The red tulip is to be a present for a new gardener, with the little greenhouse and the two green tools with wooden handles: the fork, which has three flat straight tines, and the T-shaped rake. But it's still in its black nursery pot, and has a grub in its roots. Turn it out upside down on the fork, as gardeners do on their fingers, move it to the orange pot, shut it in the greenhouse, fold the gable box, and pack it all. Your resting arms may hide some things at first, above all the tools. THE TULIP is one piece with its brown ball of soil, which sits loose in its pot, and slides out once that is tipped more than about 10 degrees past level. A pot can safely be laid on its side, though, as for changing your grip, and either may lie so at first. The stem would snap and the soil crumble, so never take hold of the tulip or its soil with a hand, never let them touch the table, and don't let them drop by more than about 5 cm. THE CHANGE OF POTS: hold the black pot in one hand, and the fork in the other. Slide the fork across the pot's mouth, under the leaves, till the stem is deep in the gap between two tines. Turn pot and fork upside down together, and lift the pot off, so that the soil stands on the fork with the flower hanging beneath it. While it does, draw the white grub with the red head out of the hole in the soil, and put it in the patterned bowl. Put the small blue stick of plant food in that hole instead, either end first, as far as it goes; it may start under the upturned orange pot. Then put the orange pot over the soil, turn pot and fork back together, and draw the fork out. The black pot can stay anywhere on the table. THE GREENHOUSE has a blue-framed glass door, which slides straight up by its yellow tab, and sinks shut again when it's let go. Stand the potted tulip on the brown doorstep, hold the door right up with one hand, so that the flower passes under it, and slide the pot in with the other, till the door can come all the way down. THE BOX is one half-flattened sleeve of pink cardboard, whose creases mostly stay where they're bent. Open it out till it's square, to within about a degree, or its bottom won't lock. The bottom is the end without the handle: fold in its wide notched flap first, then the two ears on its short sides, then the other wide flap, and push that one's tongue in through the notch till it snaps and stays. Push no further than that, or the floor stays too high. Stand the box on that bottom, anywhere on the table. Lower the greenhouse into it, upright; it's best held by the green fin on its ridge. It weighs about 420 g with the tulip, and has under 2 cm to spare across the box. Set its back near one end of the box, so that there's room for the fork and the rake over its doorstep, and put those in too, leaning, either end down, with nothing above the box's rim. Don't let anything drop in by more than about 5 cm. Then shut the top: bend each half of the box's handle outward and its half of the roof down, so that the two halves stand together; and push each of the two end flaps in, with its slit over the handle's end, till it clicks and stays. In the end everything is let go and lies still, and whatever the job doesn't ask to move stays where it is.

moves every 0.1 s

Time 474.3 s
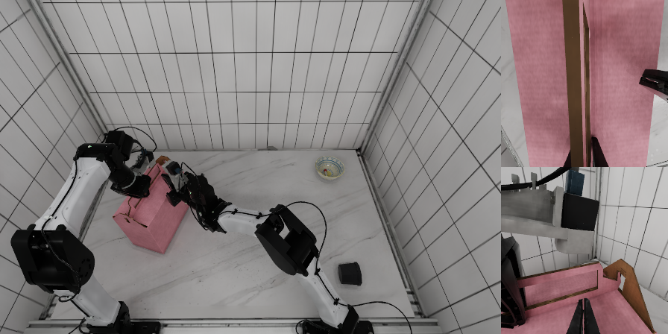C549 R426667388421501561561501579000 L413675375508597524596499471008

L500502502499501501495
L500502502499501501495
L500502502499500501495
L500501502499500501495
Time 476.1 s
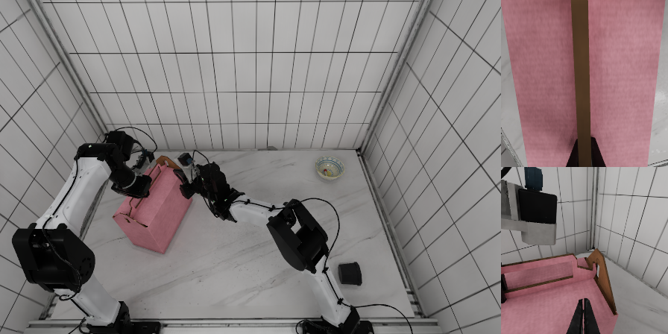C549 R436668394418512556557501582000 L413676375508597523596499471006

R517497519497492493500 L499500502
R508498515498493495500 L498500502
R504504514498494496500 L498500502
R502515513497494495500 L498500502
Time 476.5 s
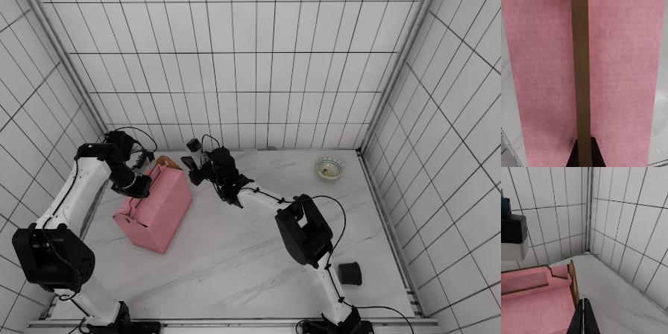C549 R441663402417512554554500584000 L413676375508597523596499471006

R501521512496495495500 L499500502
R501518510496496496500 L498500502
R503512509497497497500 L498500502
R503507507498498497500 L498500502
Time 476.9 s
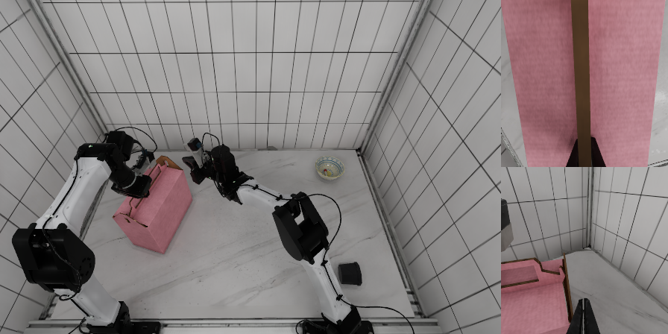C549 R441667405416514552553501585000 L413676375508597523596499471006

R502506506499498497500 L498500502
R502507506499498497500 L499500502
R502509508498498497500 L498500502
R503511508498498497500 L498500502
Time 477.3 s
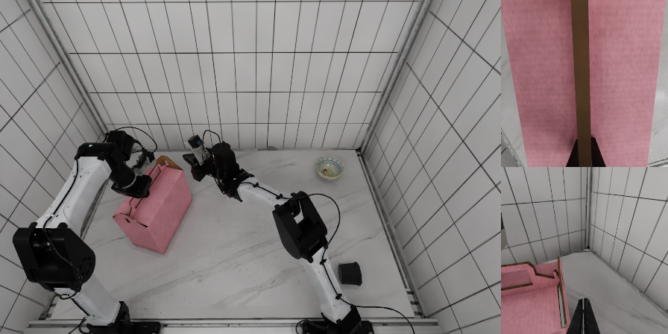C549 R441666408416514552552500585000 L413676375508597523596499471006

R503510505498498497500 L498500502
R502510501498498497500 L498500502
R500508499498498498500 L498500502
R500507499498498498500 L498500502
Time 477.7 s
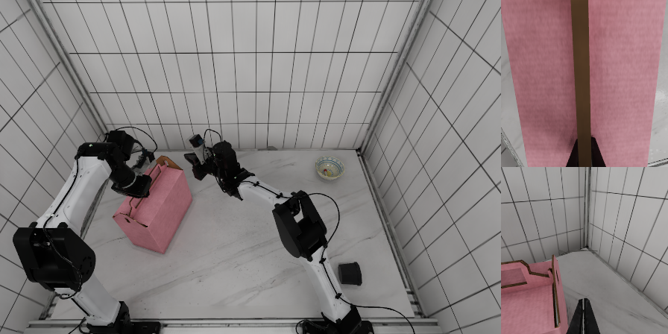C549 R442666409416514552553500585000 L413676375508597522596499471006

R500507499498498498500 L498500502
R500507499498498498500 L498500502
R500507499498498498500 L498500502
R500507499498498498500 L498499502
R500507499498498498500 L499500502
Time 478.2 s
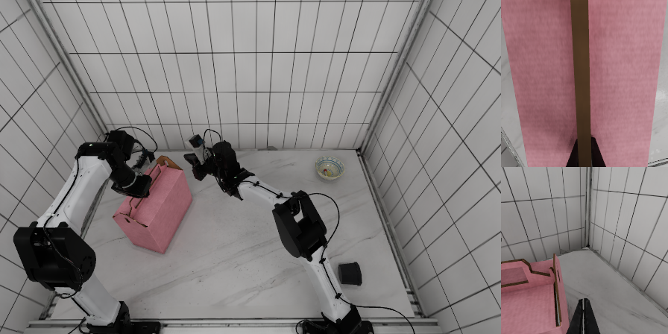C549 R442667408415516551552501586000 L413676375508597522596499471006

R501505500 L499500502
R501503500 L499499502
L499499502
L499499502
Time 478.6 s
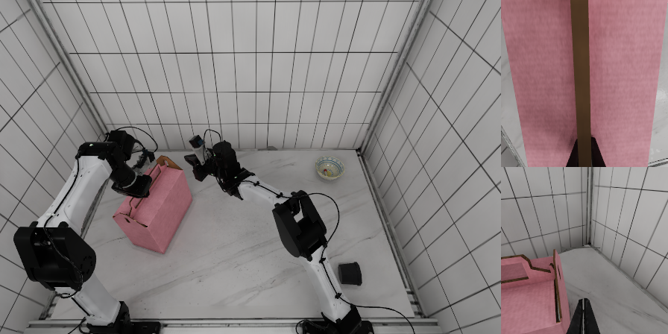C549 R442668408415517550551501586000 L413676375508597522596499471006

L499499502
L499499502
R494500500500502499500 L499499502
R487501500500503498500 L499499502
R478502505498506497500 L499499502
R472505507496509496500 L500499502
